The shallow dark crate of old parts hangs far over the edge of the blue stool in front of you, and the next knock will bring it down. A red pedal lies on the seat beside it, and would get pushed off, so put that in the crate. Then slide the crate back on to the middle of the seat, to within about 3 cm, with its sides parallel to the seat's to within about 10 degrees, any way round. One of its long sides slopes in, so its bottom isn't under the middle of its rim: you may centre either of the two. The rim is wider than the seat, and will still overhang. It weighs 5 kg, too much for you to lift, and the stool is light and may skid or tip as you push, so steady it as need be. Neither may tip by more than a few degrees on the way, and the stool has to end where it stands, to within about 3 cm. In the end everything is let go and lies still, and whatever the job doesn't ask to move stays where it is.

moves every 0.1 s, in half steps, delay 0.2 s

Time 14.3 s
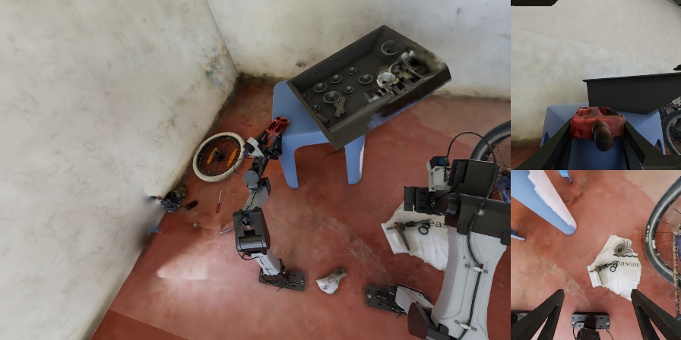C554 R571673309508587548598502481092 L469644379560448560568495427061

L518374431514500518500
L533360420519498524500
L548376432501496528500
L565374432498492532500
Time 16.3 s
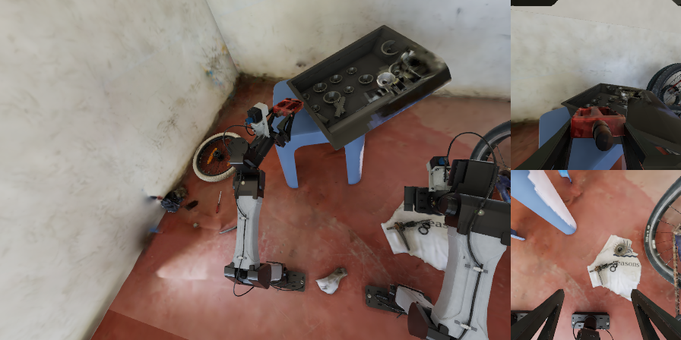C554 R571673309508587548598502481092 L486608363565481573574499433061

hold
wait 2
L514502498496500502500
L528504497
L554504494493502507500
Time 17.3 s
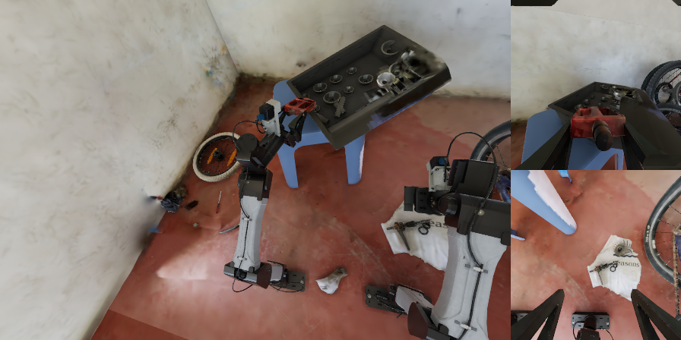C554 R571673309508587548598502481092 L496607360569485571572498430061

L561512505489496513500
L557518507489496513500
L548522513488494516500
L542522513488494516500
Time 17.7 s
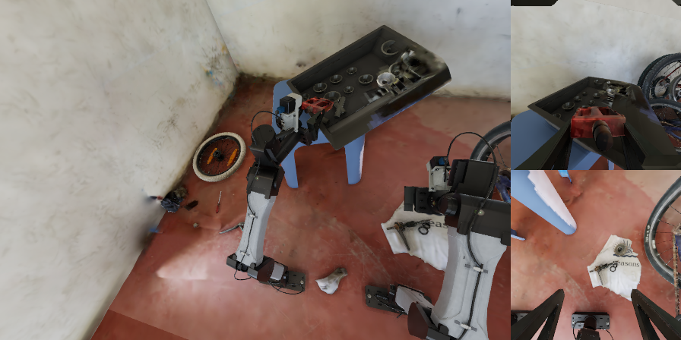C554 R571673309508587548598502481092 L507608359570494571571498429061

L530518513491496511500
L523518511493496509500
L519520510491496509500
L521520510491498511500
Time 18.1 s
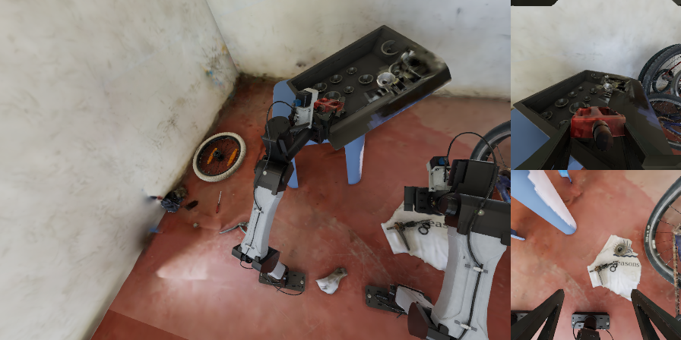C554 R571673309508587548598502481092 L514611359570504572572499430061

L519522510491498509500
L519522510491500509500
L515520508493500507500
L515518508493500507500
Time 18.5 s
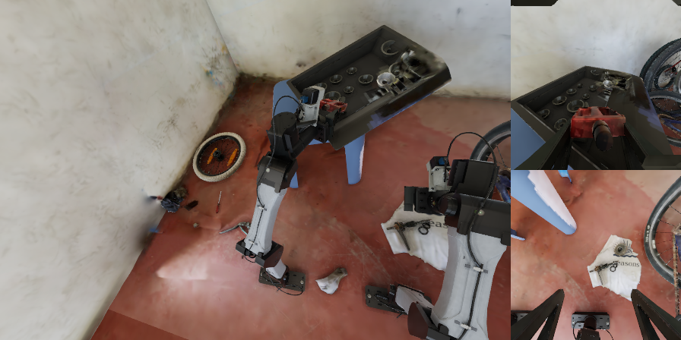C554 R571673309508587548598502481092 L517612360569510572573499431061

L515522506491500509500
L513520507493500507500
L509516507
L505514505
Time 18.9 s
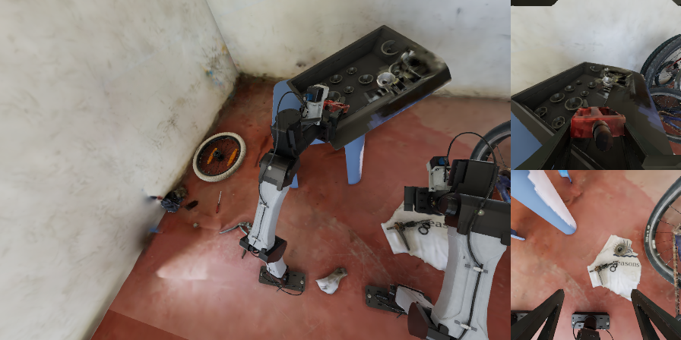C554 R571673309508587548598502481092 L519614360568514572573499431061

L505514505
L507516505496502502515
L507518505496502502515
L507516505496502502509
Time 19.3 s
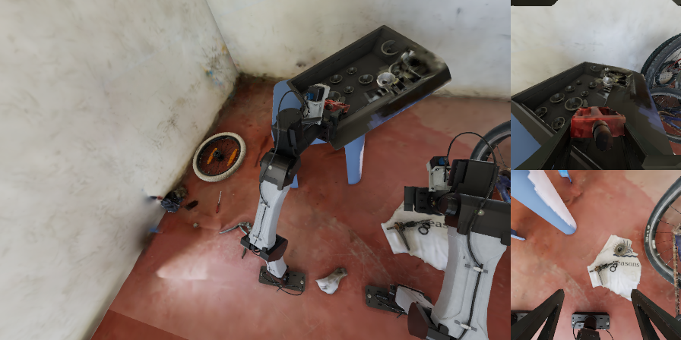C554 R571673309508587548598502481092 L519613361568514572573499432064

L507518505
L507516505
L505516505
L505516505
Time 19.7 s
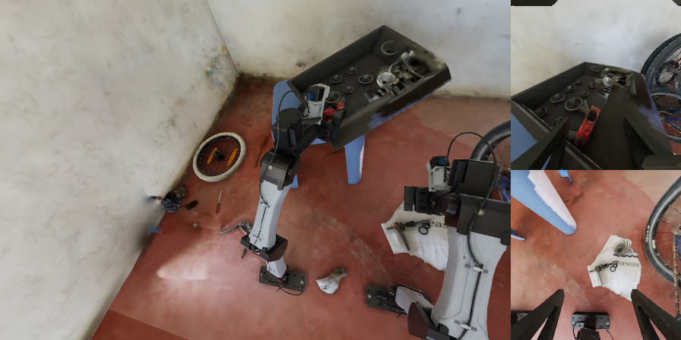C554 R571673309508587548598502481092 L519613361568514572573499432075

L505514505
L502506502
hold
hold
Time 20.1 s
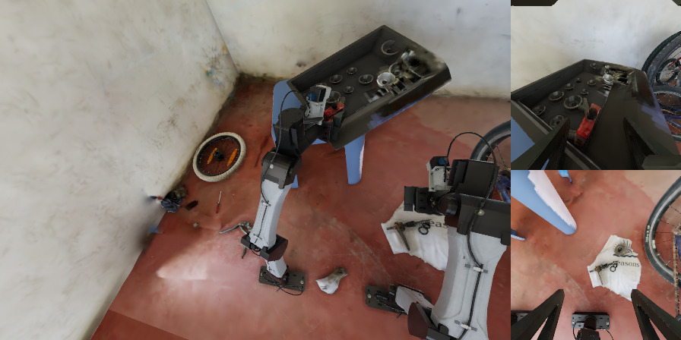C554 R571673309508587548598502481092 L520616361568516572573499432075

R496496502504496496500 L491494493502500498500
R493490505505494493500 L482490486504500498500
R489482507513486486493 L452482469507498495508
R481472508518480480493 L426468450511496491508
R480474502514482480500 L426468450507496493500
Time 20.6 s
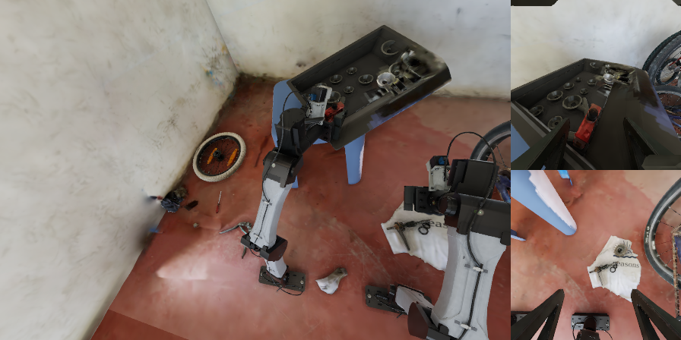C554 R570673310508586550598501482090 L520617362568516572573499432077

R482474500514482478500 L422470455507492495509
R485478506513480476500 L419476461507488495508
R485476506513478474500 L407482462507484495500
R483474506515478474492 L403484461509482493500
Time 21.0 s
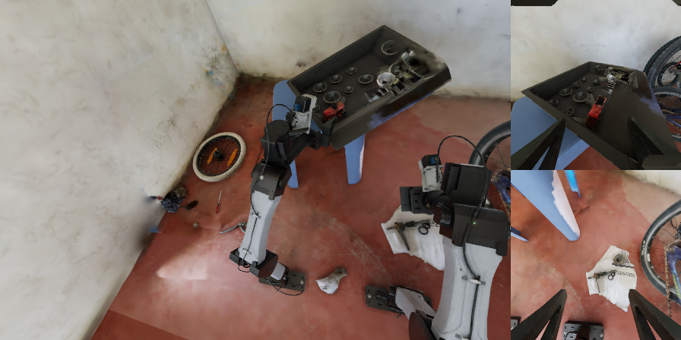C554 R567669311510580559599494491085 L509615357565512575575499434089

R483472506515478472492 L402488457509480493500
R482474504515478474500 L409496458507480495500
R482474504515480472500 L419516465505480495500
R483476506515480472500 L428536470504478496500
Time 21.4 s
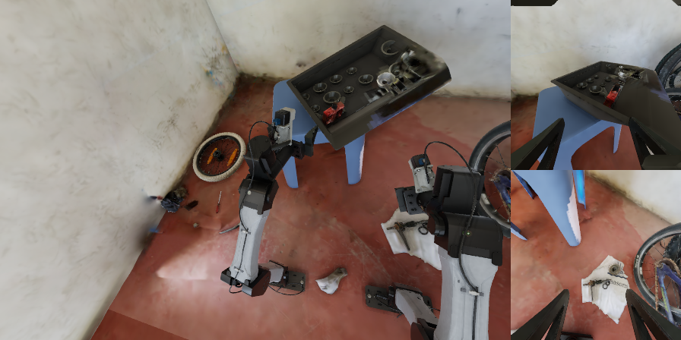C554 R564665313512573567598483502078 L495616353557509581582500442090

R483476506515480472500 L433550474502476496500
R487476506513480474493 L435556477502474498500
R484476504513480474493 L433556480502472496500
R483476506515480474500 L433558480502472496500
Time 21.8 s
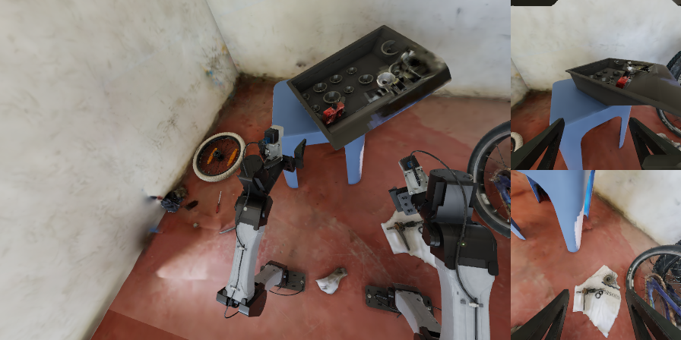C554 R561660315512565575595470510076 L486625349550507586586500450090

R486484502510484479500 L446536484502476496500
R488484501510484479500 L450540488502476496500
R487480506511484477500 L451548492504476496500
R483476508515480474500 L445566492502472496500
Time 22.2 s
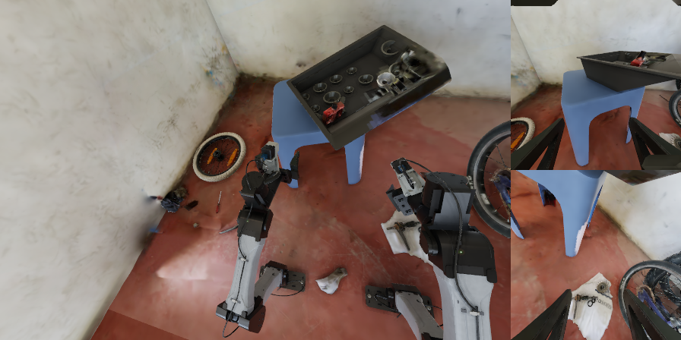C554 R558657316511557581590460516071 L479635347542507591591501458090

R488484501510486481500 L455542493502478496500
R488484501510486481492 L462542500504478496500
R482480504512482479492 L466548506507478495500
R479476507515480476500 L467572510505476495500
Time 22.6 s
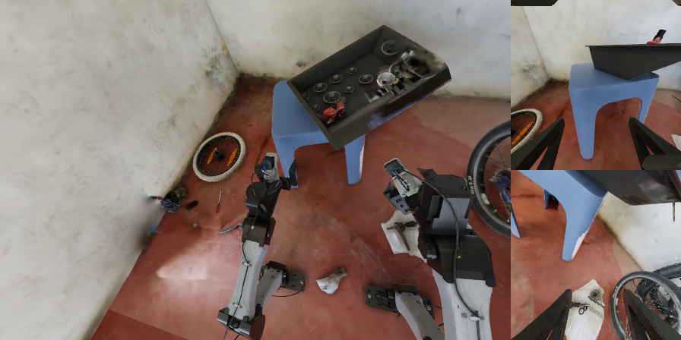C554 R556654318510551586584450520069 L475646347534506594594501466090

R482484502510484481500 L471554507502480496500
R482484502510484481500 L475554507502482496500
R481482506512482481500 L479550508507482495500
R477478507514478478500 L482572514505480495500
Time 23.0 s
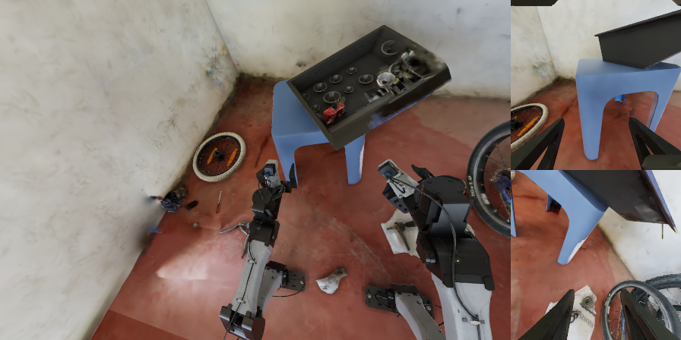C554 R554650319507544590577441522064 L471657349525504597597502474090

R480484502510482483500 L483558510502484496500
R476482503512480481493 L484562516500482496500
R472480505514478480493 L484564520505482495500
R469478508516474478500 L485582526504482498500
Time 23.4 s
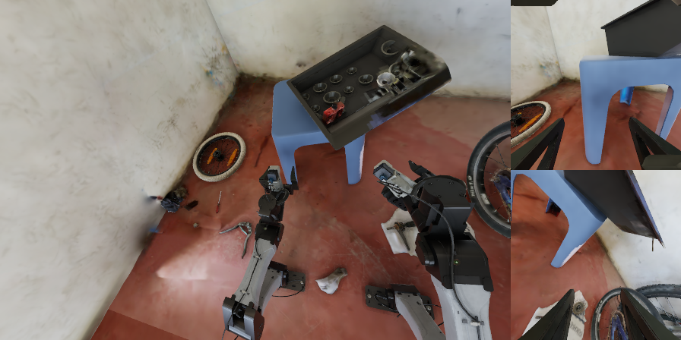C554 R553647320505537593570432523062 L470666351519498598598501481090

R474486503510478483500 L484572520498484498500
R472486503510478481500 L487562528502486500500
R470480505514476480500 L492550539514488496500
R468474506516474478500 L494568551514488498500
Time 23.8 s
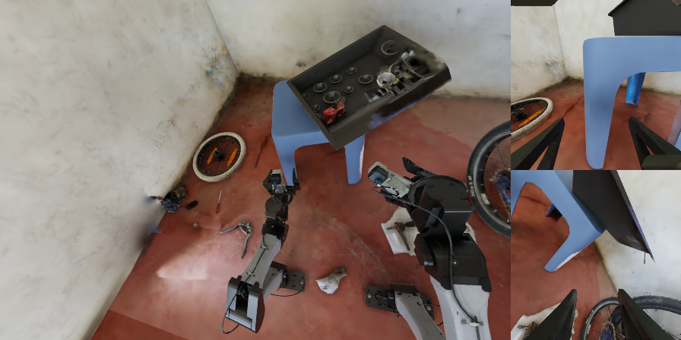C554 R550644322500530595561425524057 L469677355513493599599500487090

R466474506517472474492 L495578563508490501500
R465472508519470472492 L496566569510492503500
R469480508515474474500 L495542559510494501500
R467480510515472472500 L495514563508496501500
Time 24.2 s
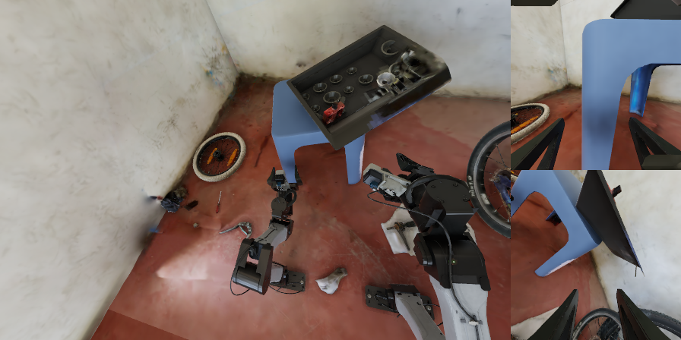C554 R547639324493522597550416522051 L471686364510481598599499489090

R466476516519468470500 L498488567510498499500
R462472521522464465493 L500478568510498499500
R462470519522464463493 L501480564508500499500
R462468517524464463493 L500480550506500499500
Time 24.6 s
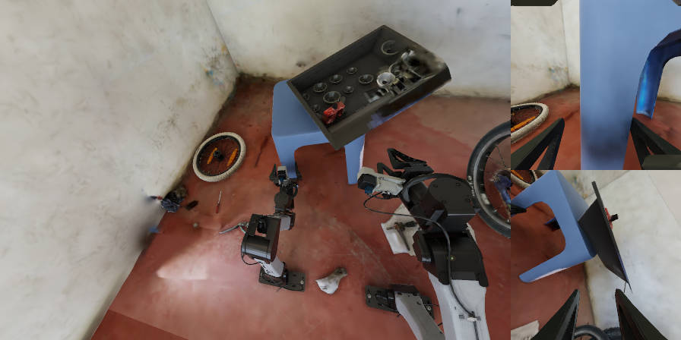C554 R543635326482513597535408519048 L470692374508480598600500492090

R461458515528464463500 L497482541
R461448511530464462500 L497486527
R461444509530464464500 L498488518
R461448515527472471500 L495490513
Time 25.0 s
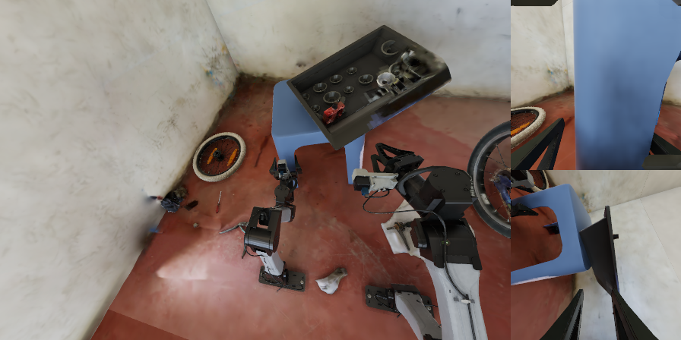C554 R539632331467508594517402514040 L471691380508477597600500492090

R462458522522478477500 L495490513
R465468530515486486500 L495490513
R465472530511490491500 L495490513
R473474523509494495500 L497490508
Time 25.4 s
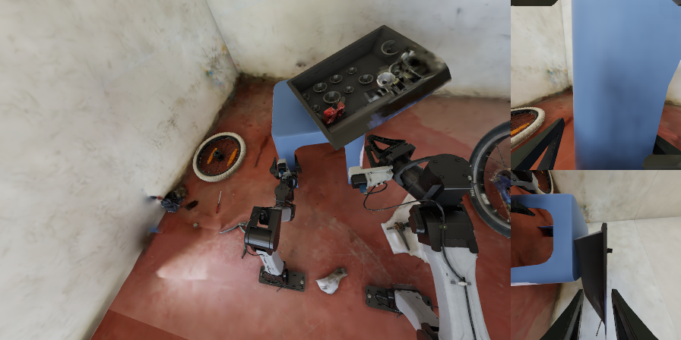C554 R535628336457504590503400506040 L471691381508477597600500492090

R480472518510498497500 L498496504
R486472516510500497500
R488472516508502497500
R490474515508502497500
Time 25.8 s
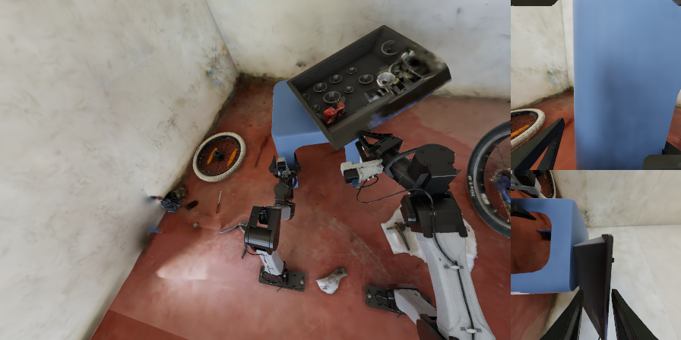C554 R530629340453505588501400505040 L471690382508477597600500492090

R491474513508502499500
R493474513508502499500
R491474513508502499500
R493472511508502499500
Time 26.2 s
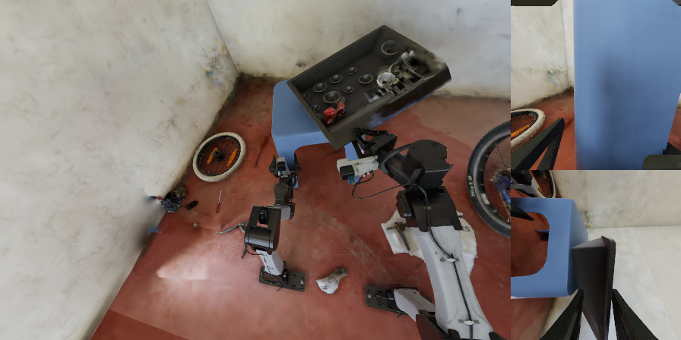C554 R529629343452505588500400505040 L471690382508477597600500492090

R497474506508502499500
R498472502508502499500
R498472498508502499500
R498472498508502499500
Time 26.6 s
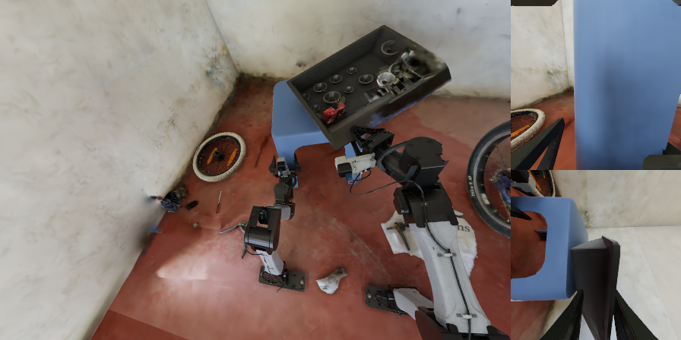C554 R528629345452505588500400505040 L471690382508477597600500492090

R498474498508502499500
R498474498508502499500
R500480498506502499500
R500488500
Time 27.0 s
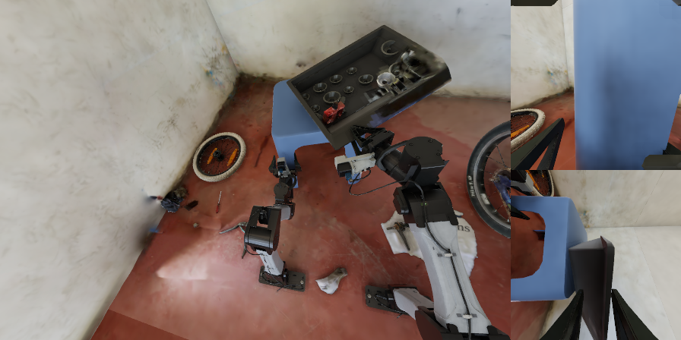C554 R528627345453504588500400504040 L471690382508477597600500492090

R500496502
hold
hold
hold
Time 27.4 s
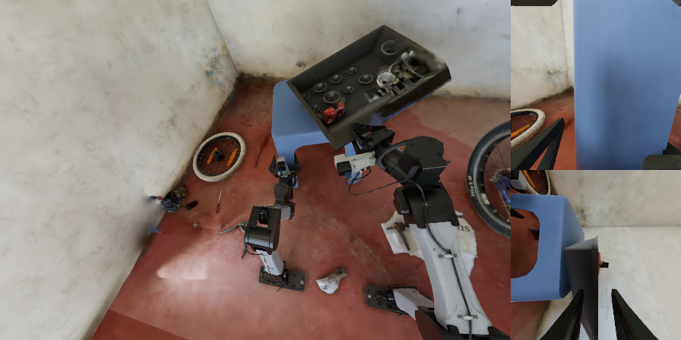C554 R528625345453502588500400502040 L471690382508477597600500492090

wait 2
R500500498500500500460 L500500500500500500460
R500500498500500500460 L500500500500500500460
R500500498500500500485 L500500500500500500473
R500496498 L496500500500498500482
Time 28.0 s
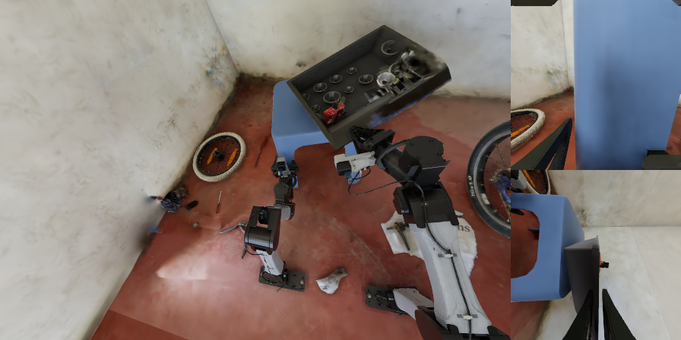C554 R528625345454502589499400502009 L471690382508477597600500492064

L496500500500498500483
L496500500500498500483
L496500500
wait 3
R500500496500498500496
R497502494
R495504491500494498496
R492508487500492496496
R494508485500490496496
R498510484498490496496
R502510482500486496496
R504508479500484496496
R505510477498480496496
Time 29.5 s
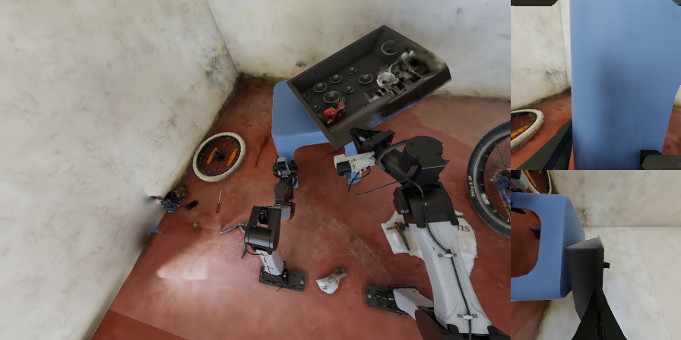C554 R528626345453502588499400502004 L471690382509477597600501491060

R509508475498480496496
R513508474498480496496
R513508474498482496496
R515508474498482496496
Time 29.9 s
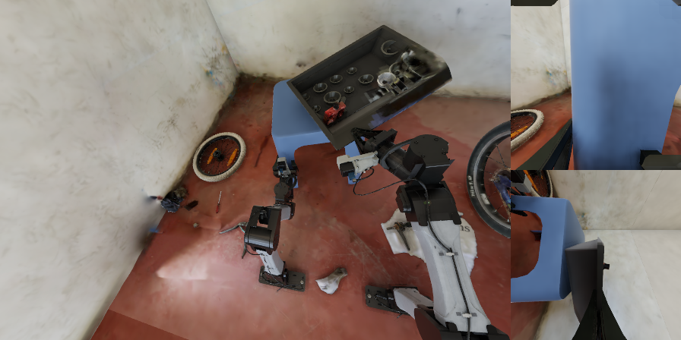C554 R529626345450502586499400502004 L471690382509477597600501491060

R517506474498482496496
R517506474498482496496
R519506474498482496496
R519506476498482496496
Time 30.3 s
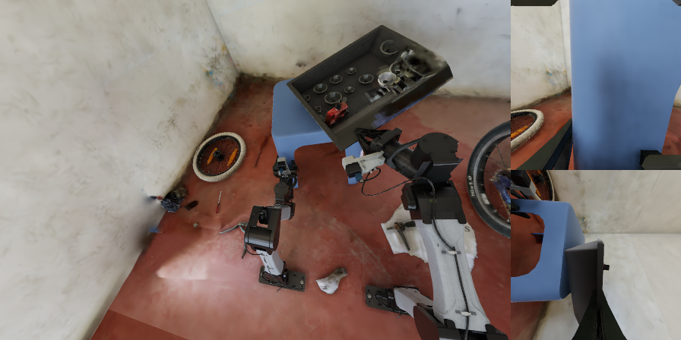C554 R530626344445501584499400501004 L471690382509477597600501491060

R521504475498482496496
R521504475498484496496
R521504475498484498496
R523504475498484498496
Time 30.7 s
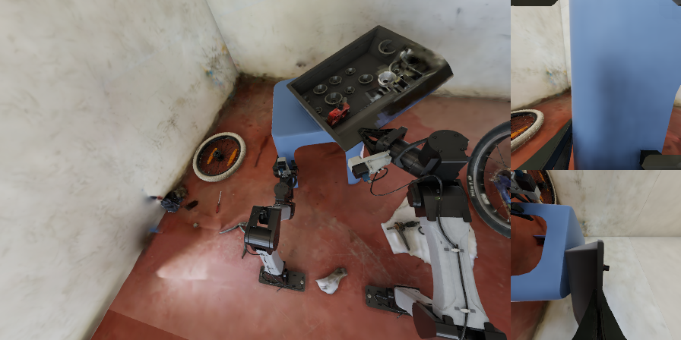C554 R532626343441501581499400501004 L471690382509477597600501491060

R523504475498484498496
R525504475498484498496
R525504475498484498496
R525504475498484498496
